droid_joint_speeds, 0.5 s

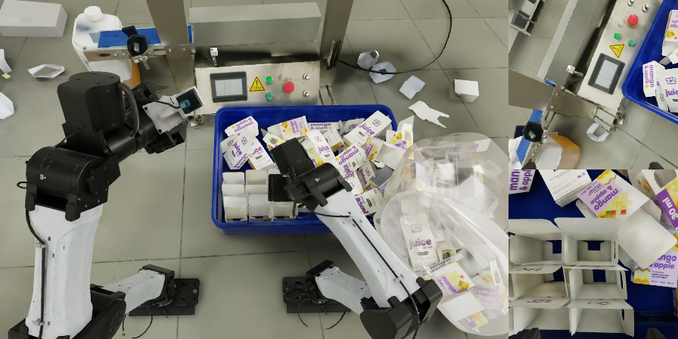R joints 28 65 68 -69 9 26, 232 -124 209, 42 6 -91, 2 -100 -5, 70. L joints -15 71 110 -66 6 55, 286 126 466, 84 -33 -44, -54 -44 -71, 71. Camera -87 -17 875, 49 -3 -87, -2 -100 2

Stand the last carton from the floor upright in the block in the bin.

[0.71, 0.25, 0.63, -0.48, 0.33, 0.56, 0.25, 0.00, 0.00, 0.00, 0.00, 0.00, 0.00, 0.24]
